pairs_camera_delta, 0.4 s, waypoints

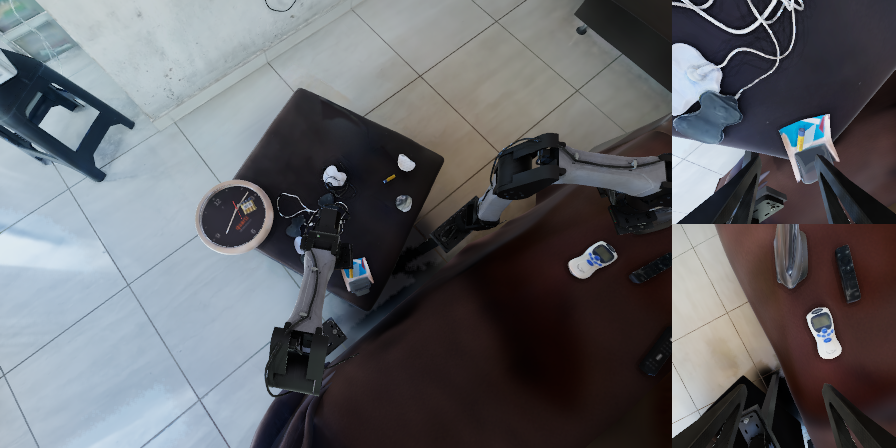R 708 -35 773, 40 15 90, 19 95 -24, 81. L 8 110 896, 23 27 93, 97 -12 -21, 59. Camera 963, 0 -25 -97

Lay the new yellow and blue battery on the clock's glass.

R: grip=+1 | L: position x=+14 y=+5 z=-2 rotation rx=+1.0 ry=+1.5 rz=-1.1 grip=+1
